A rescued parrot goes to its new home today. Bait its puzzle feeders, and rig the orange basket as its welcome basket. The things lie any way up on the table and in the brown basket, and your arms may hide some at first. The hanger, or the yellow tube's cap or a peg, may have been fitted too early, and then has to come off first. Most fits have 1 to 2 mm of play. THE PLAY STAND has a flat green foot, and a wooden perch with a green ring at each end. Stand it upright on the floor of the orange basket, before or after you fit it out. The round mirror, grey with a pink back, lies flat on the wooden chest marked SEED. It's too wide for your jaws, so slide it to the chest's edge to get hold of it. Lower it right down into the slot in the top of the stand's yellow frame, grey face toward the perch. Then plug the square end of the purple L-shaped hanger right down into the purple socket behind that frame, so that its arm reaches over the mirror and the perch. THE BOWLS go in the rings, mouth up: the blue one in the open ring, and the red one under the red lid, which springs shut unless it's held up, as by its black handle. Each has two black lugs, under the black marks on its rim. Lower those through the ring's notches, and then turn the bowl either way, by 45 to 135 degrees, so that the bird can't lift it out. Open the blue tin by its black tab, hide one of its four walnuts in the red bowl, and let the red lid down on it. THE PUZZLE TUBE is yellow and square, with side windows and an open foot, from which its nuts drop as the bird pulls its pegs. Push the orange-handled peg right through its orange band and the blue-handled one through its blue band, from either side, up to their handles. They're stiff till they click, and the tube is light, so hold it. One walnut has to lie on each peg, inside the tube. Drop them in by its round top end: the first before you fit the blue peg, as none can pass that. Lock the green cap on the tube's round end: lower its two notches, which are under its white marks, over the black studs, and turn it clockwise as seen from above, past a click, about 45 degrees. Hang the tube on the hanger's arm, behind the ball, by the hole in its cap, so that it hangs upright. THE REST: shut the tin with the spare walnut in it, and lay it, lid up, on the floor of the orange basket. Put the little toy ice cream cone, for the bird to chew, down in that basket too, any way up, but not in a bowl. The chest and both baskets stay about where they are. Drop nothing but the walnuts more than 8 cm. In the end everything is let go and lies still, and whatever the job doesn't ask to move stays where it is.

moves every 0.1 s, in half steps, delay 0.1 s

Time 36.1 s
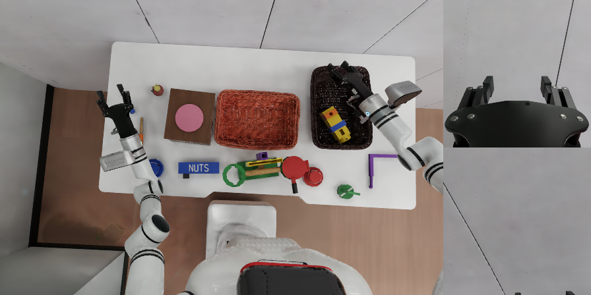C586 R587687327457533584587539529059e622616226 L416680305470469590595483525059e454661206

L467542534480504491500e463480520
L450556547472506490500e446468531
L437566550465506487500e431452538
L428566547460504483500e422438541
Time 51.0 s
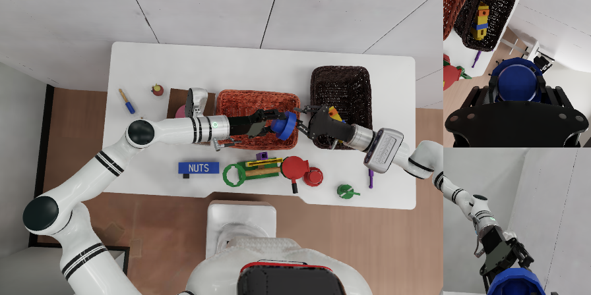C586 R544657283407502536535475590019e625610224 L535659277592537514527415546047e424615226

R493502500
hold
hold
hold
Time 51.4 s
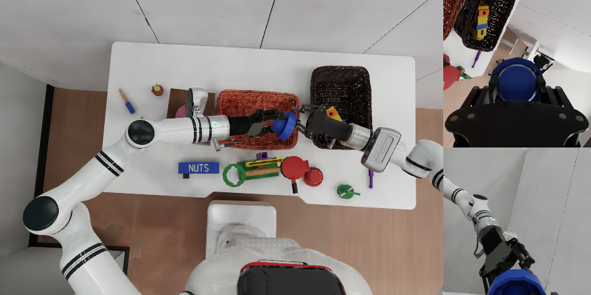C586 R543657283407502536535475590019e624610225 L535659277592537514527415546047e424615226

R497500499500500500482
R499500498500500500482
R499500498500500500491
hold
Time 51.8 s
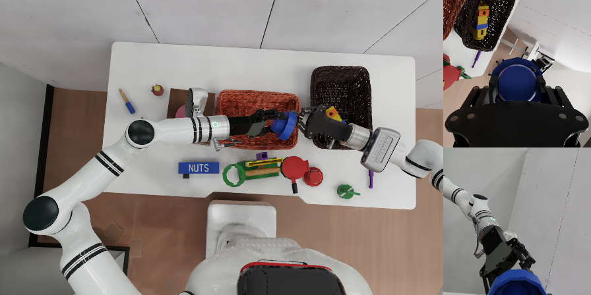C586 R543657283407502536535475590004e624610225 L535659277592537514527415546047e424615226

hold
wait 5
L500500500499500498514
L500500500499500498513
L500498500499500498511
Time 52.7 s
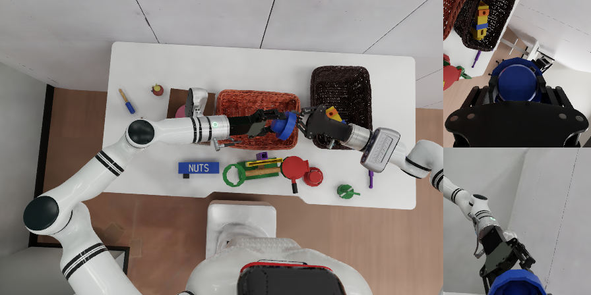C586 R543657283407502536535475590004e624610225 L535659277592537514527415546047e424615226

hold
hold
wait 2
L489496498
L479492497
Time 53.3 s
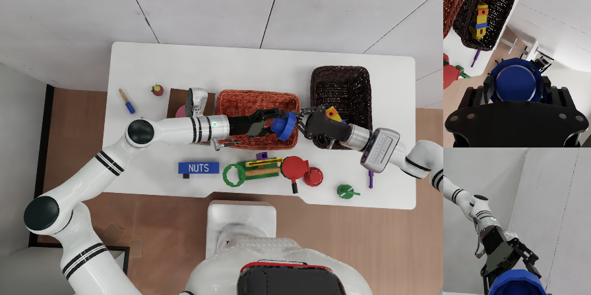C586 R542657282407502536534475591004e624610225 L535658277592536513526415547058e424615225

L456488495501500502500
L440486492502498503500
L427502498507494510500
L425518502509492518500
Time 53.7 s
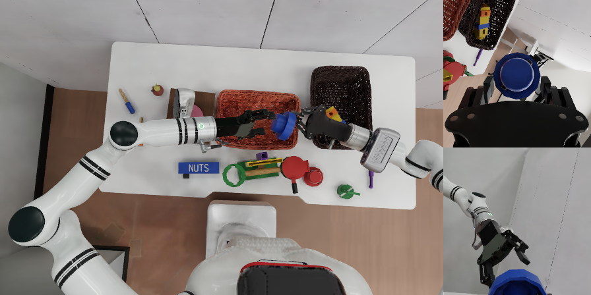C586 R543657283407502536535475590004e624610225 L526656275592537515527415546058e419613221

L450516504506494513500
L454524506508494516500
L446534509511492521500
L446532509510490520500
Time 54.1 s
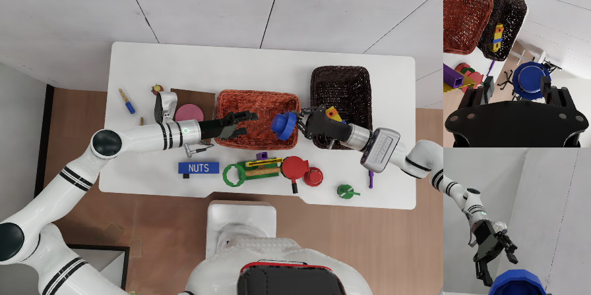C586 R543657283407502536535475590004e624610225 L515660276586546521534416542058e415607216

L444530510512490518500
L436532511513490523500
L438530512511490521500
L438524512512492518500
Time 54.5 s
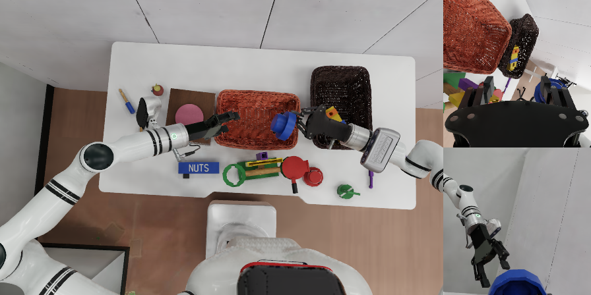C586 R543657283407502536535475590004e624610225 L504666278578555531543418538058e411602211

L434526512513490520500
L435526514511490521500
L436522511511492521500
L431518514513490520500
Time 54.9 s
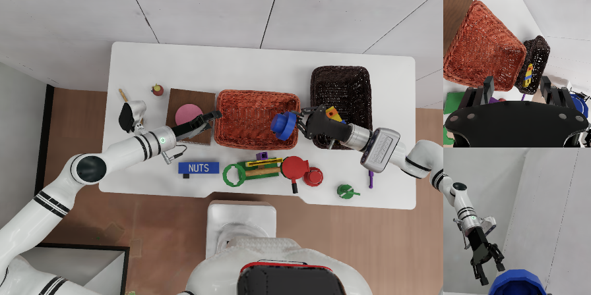C586 R543657283407502536535475590004e624610225 L492671281567562540552421533058e410597206

L431518514513490520500
L429518515513492520500
L427516517513492520500
L426516515510490520500
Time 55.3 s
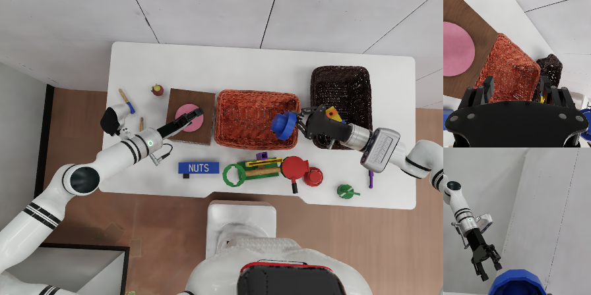C586 R543657283407502536535475590004e624610225 L478675284556566550561426530058e408593202

L429514515511492521500
L428510518514494522500
L428510518513494520500
L427512519513494520500
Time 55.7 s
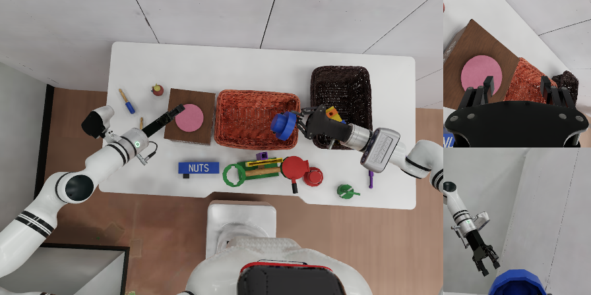C586 R543657283407502536535475590004e624610225 L466677287545568558568432527058e408590200

L426514522514494522500
L428512521513496520500
L432514523513498523500
L431522526511498524500
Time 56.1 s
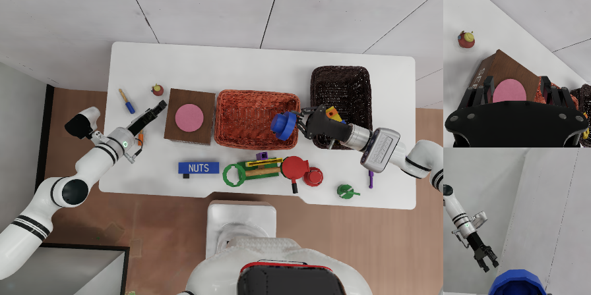C586 R543657283407502536535475590004e624610225 L449680292531568566578442523058e408590198

L449518524511500521500
L456522531513504523500
L456536531510506527500
L473524527509506521500
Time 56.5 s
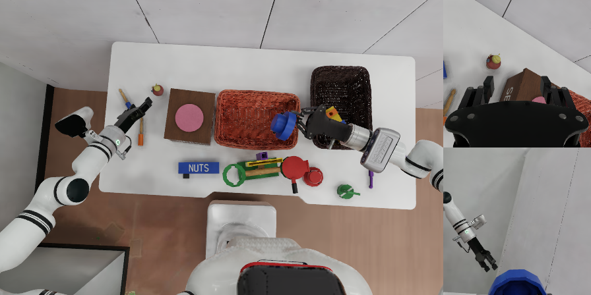C586 R543657283407502536535475590004e624610225 L437687296520568571587455519058e409592202

L488532529506508520500
L487550532506510527500
L499538524505508518500
L515536526503510515500
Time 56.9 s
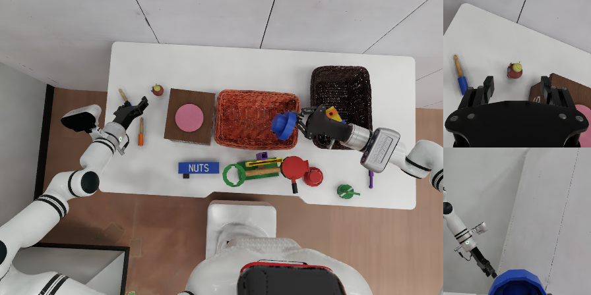C586 R543657283407502536535475590004e624610225 L431695300512568572594469514058e412595210

L509556525501512523500
L516554521500510519500
L527550523501512516500
L522554519499512517500
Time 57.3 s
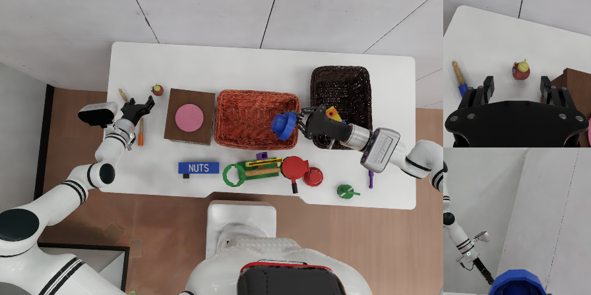C586 R543657283407502536535475590004e624610225 L432706304507569572598484506058e418601220

L527552516498510516500
L520534513499506510500
L519526514500504507500
L512524514500504507500
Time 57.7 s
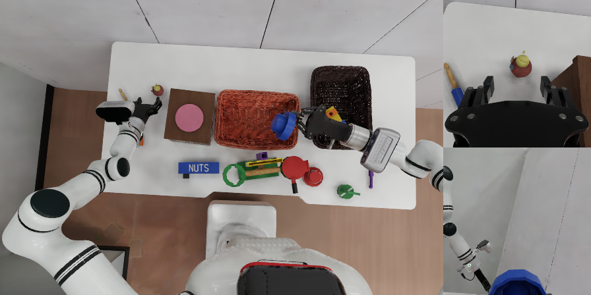C586 R543657283407502536535475590004e624610225 L435715307504570571600494501058e424607227

L513522513501504504500
L509518511501504504500
L507516507
L508514505498502504500
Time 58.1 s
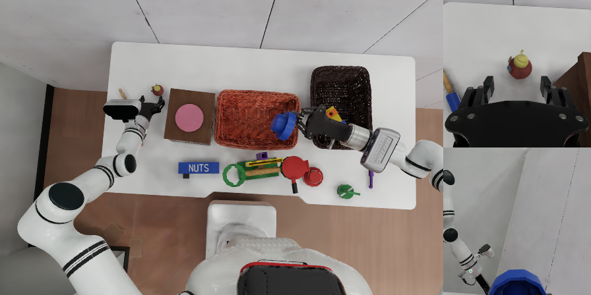C586 R543657283407502536535475590004e624610225 L436719309503570571600497499058e427611230

L507514507
L508512509499502503500
L507512507
L507506503
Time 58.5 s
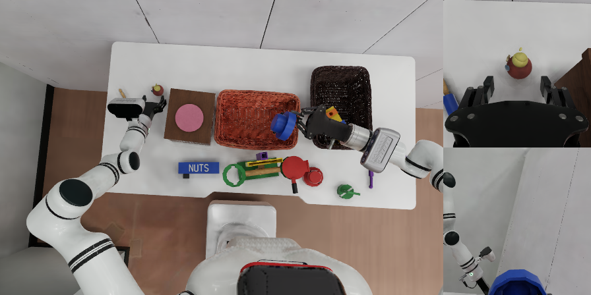C586 R543657283407502536535475590004e624610225 L437722310502571570600500498058e429613231

L504502502
hold
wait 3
R492498505495506503497 L501518521
R482496509489510505497 L503538541
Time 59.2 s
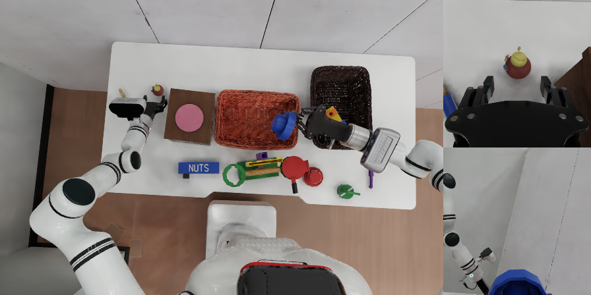C586 R542657283407502537535476590004e624610225 L438723311502571571600500498058e431616231

R470494517481518508497 L502546537
R460490523478524510497 L503544522
R457492521473526510497 L500536519
R459496522471526510497 L499534517
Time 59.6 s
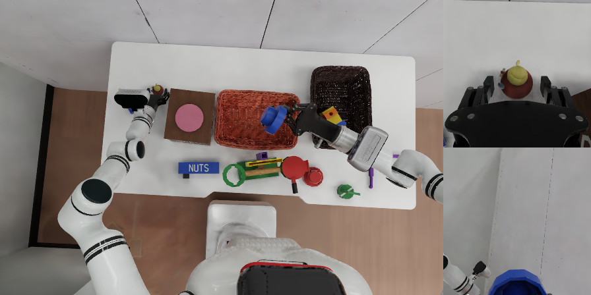C586 R535655286413502549549490587004e625608224 L438729319502570571600499498058e434626230

R459498522469524511497 L499524506
R459500517469524511497 L495518492
R456504512469522511497 L497506495
R454506511467520512497
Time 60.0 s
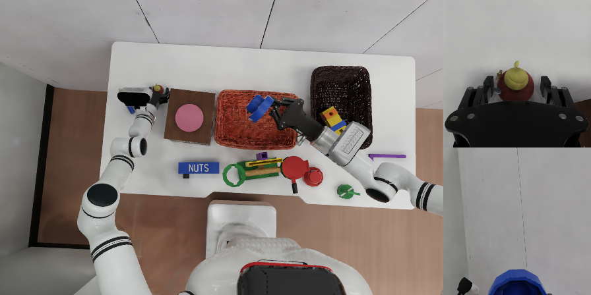C586 R529654291422506562562507578004e625608225 L439732321502571570600500497058e435633227

R454506511467520512497 L498502497
R452504507467520512497
R453504505467520512497
R453502505467520512497 L499498503
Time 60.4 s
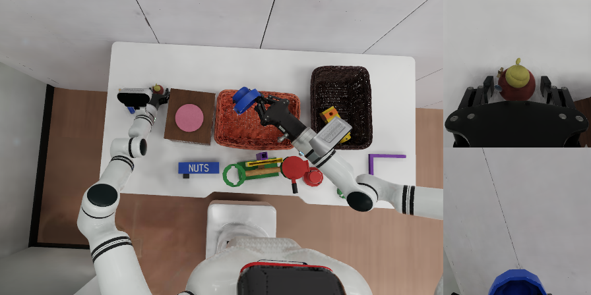C586 R520655294433517572573531561004e617608230 L438733321502571570600500498058e435633227

R452504500469518511497
R453504497469518511497
R456508495468518509497
R458508494469518508497
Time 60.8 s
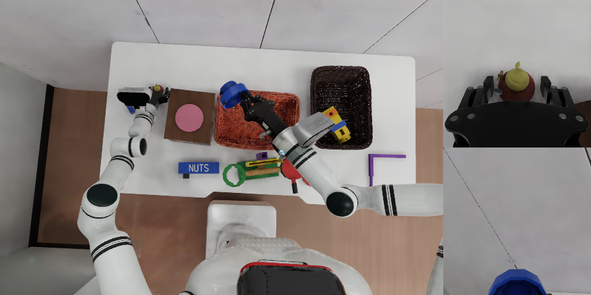C586 R512657295443529577578549540004e604603236 L438732321502571571600500497058e435633227

R458510491469518508497
R460512490468518509497
R462514486468518509497
R466514484469518508497
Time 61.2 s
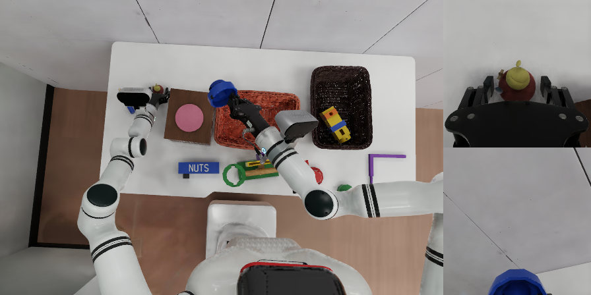C586 R505659295451543576578560516004e592598238 L438733321502571570600500498058e435633227

R468516480469518508497
R471516478468518509497
R475518476468520509497
R475518473469520508497
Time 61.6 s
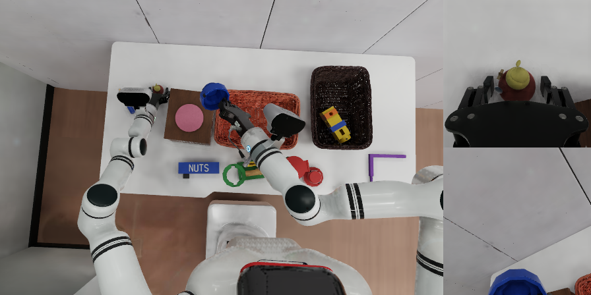C586 R500662291459557571575566490004e583594239 L438733321502571570600500498058e435633227

R478520467468518506497
R481522464468518506497
R486524464468520506497
R488526460468520506497
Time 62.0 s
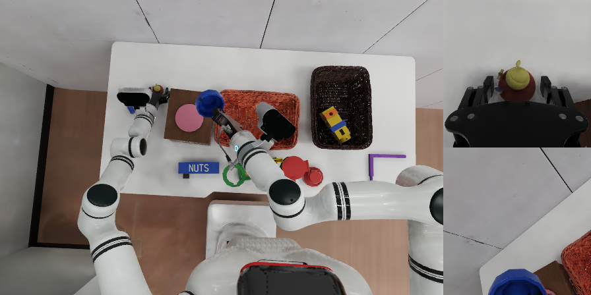C586 R497666285465570562568565465004e577592238 L438733321502571570600500498058e435633227

R490526456469520504497
R494526454469520504497
R498526449469520504497
R504530447467522505497
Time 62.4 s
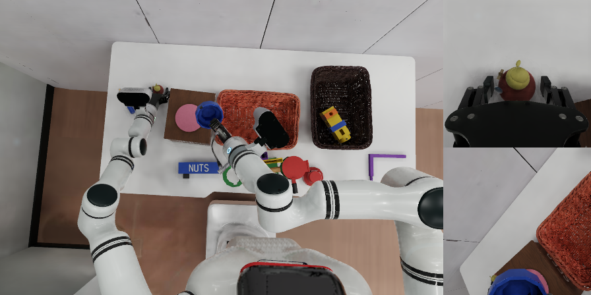C586 R496671278470581551560558444004e572593237 L438733321502571570600500498058e435633227

R506530443469522504497
R509532441468522502497
R513534436468522502497
R517534434469524501497
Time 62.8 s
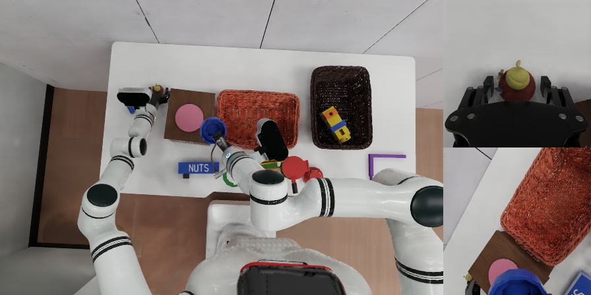C586 R497677265475591534546542422004e570595237 L438733321502571570600500498058e435633227

R520534432471522500497
R522532431471520500497
R517522453481512500497
R517522456481512500497
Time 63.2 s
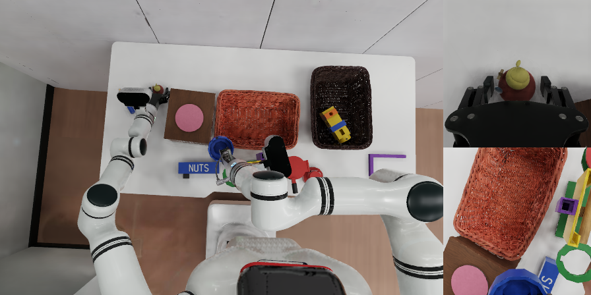C586 R501682254479596520533527410004e571598238 L438733321502571570600500498058e435633227

R521526444477518501497
R521524448480514499497
R518524455483512499497
R518522457486512500497
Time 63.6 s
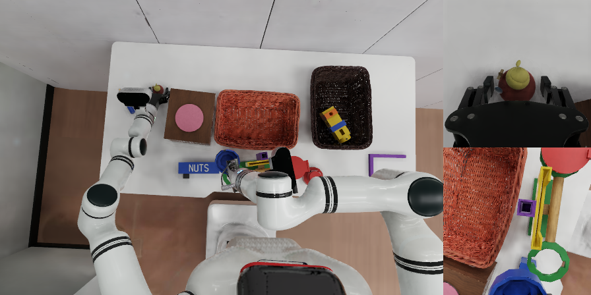C586 R505687244481598509524514404004e573601239 L438733321502571570600500498058e435633227

R518522457486510500497
R514518467487508499497
R508512483493504500497
R504514488496502501497
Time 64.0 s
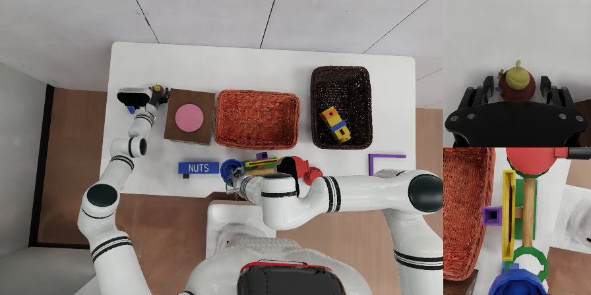C586 R508691236481598501516504401004e576605239 L438733321502571570600500498058e435633227

R505516490497502499497
R502516489497502499497
R501516490497502499497
R502516492
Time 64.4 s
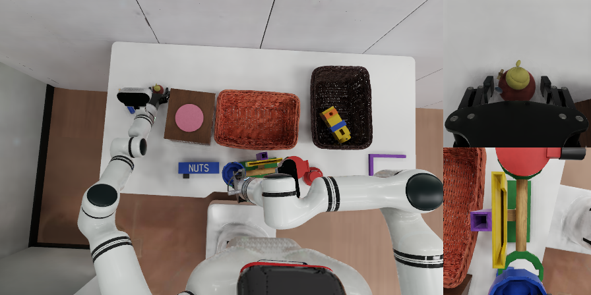C586 R509693235482598499515502401004e577606239 L438733321502571570600500498058e435633227

R502514492497502499497
R502514492496502501497
R500510493
R499506496
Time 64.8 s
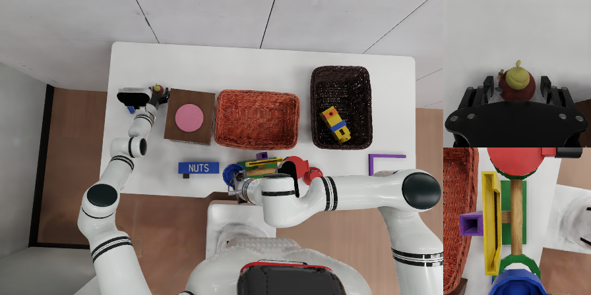C586 R510696233482598497513500401004e577608239 L438733321502571570600500498058e435633227

hold
hold
hold
L500500500501502502460
L500500500501502502460
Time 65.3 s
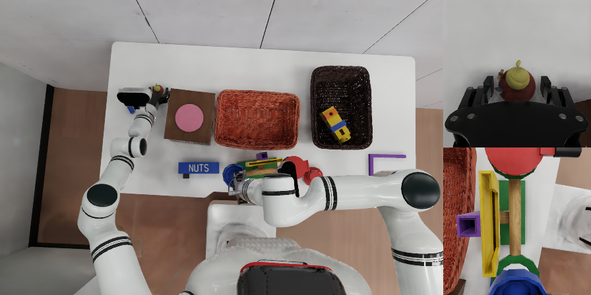C586 R510696233482598497513499401004e577608239 L438733321502571570600500497052e435633227

L500500500500500500460
L500500500500500500460
L500498500500500500460
L500498500500500500460
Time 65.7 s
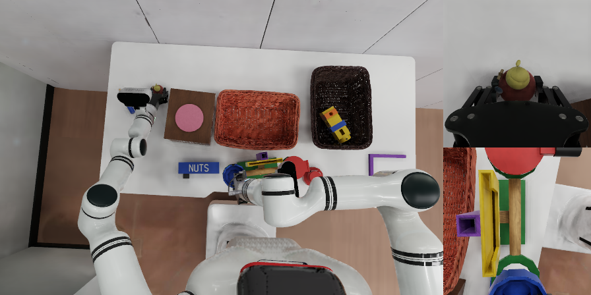C586 R510696233482598497513499401004e577609239 L438733321502571571600500497041e435633227

R500502500
R500506500
R500514500
R500518500
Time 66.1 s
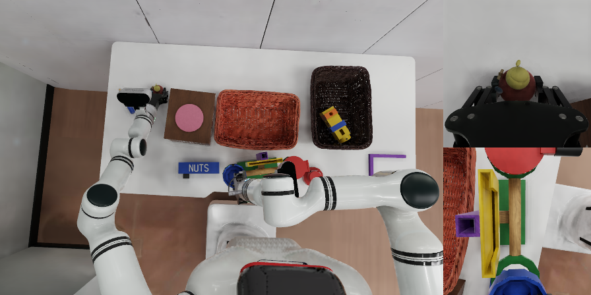C586 R510697233482598497513499401004e577609239 L438733321502571571600500497041e435633227

R501518502
R500516500
R500516500
R498516501
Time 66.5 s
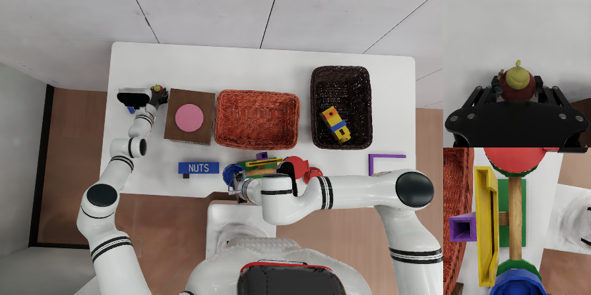C586 R510701233482598497513499401004e577611239 L438733321502571570600500497041e435633227

R499516503
R500516500
R499510498
R497510499
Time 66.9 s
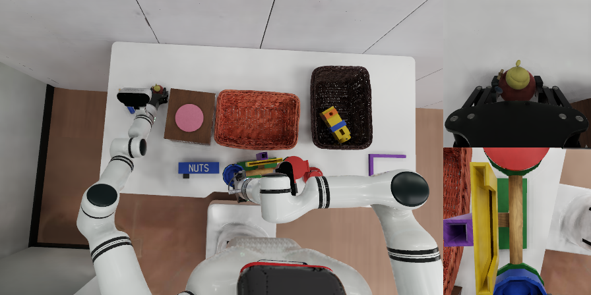C586 R510704233482598497513499401004e577613239 L438733321502571571600500497041e435633227

R498512501
R500510500
hold
hold
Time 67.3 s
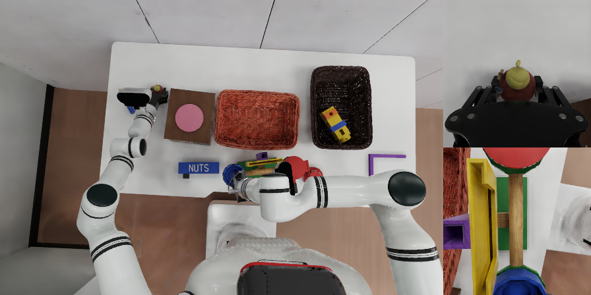C586 R510706233482598497513499401004e577614238 L438733321502571571600500497041e435633227

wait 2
R500500500501494502497
R503500501501486502497
R506500501500478500497
R508498502500472500497
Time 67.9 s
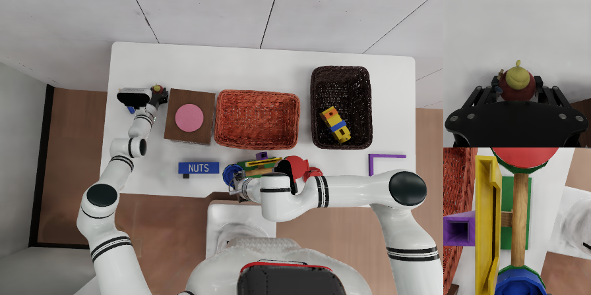C586 R510706233482598496521500402004e577614238 L438733321502571571600500497041e435633227

R510498505500470500497
R510498505500470500497
R510498505500472500497
R509498506500470500497
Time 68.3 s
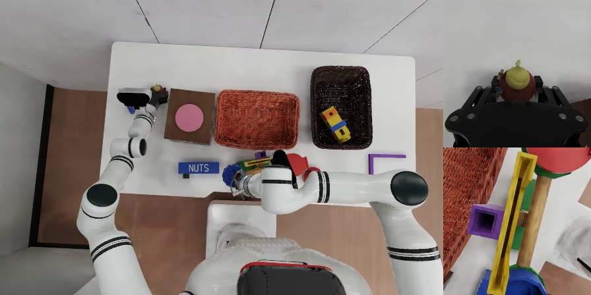C586 R512706233483598492543500410004e578615238 L438733321502571571600500497041e435633227

R510498508499470498497
R509498506499472498497
R508498505500470500497
R508498505500470500497
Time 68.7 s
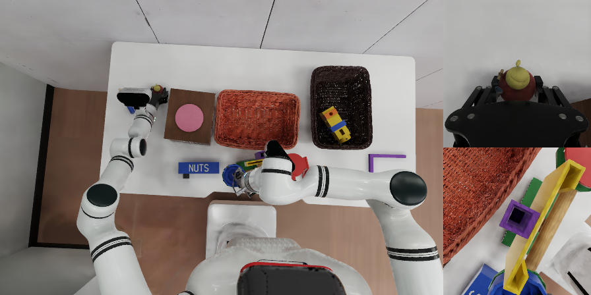C586 R514706234486598489563500422004e577615238 L438733321502571571600500497041e435633227

R509498506500470500497
R507498507499470498497
R507498507499470498497
R506498506500470500497
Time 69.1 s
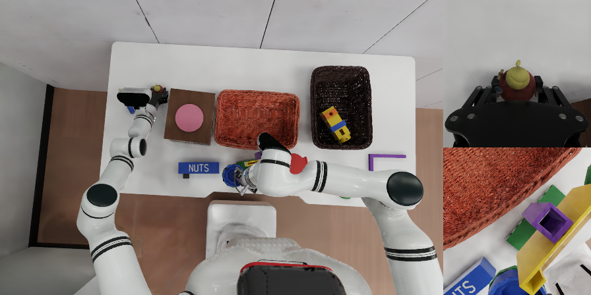C586 R515706236489598485579500439004e576615238 L438733321502571571600500497041e435633227

R504498507500470500497
R505498508500468500497
R505498508499468498497
R504498507499470498497
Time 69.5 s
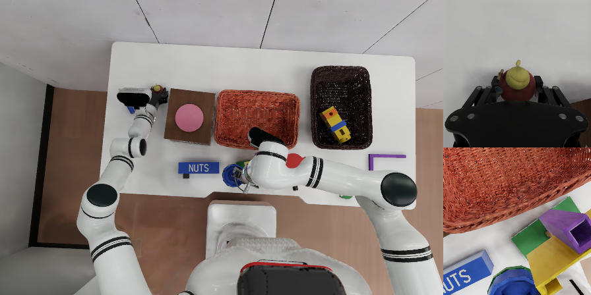C586 R517706237492598483591500459004e573615238 L438733321502571571600500497041e435633227

R503500508502470499497
R503500508500470500497
R502498511500468500497
R501498509502470499497
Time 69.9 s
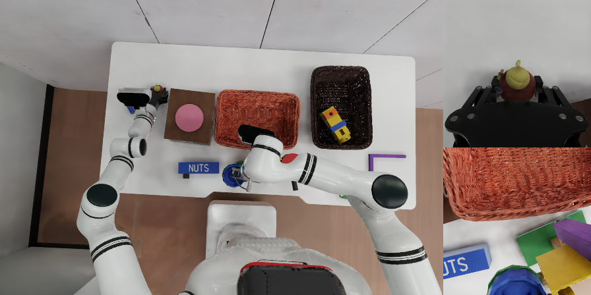C586 R517706239496598482598500482004e569615237 L438733321502571571600500497041e435633227

R501498504502484499497
hold
hold
hold
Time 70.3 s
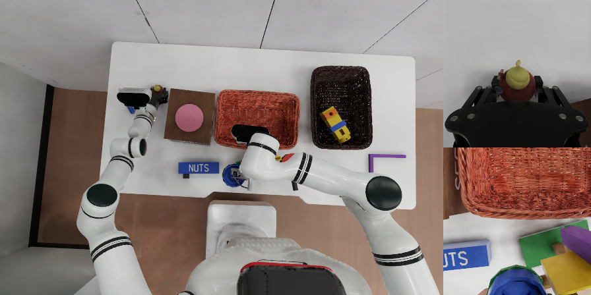C586 R518706240498598482600500492004e567615236 L438733321502571571600500497041e435633227

R500498500499500498514
R500498500500500500513
R499500498500500500511
hold
hold
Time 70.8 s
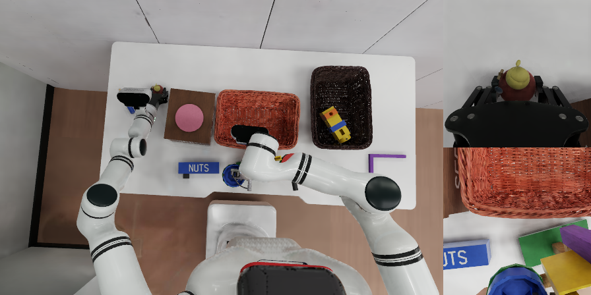C586 R518706240499598482600500492015e567615236 L438733321502571571600500497041e435633227

hold
hold
R499488503 L501490497
R501476504 L498480494
R502452511500498500500 L497450495501500497490
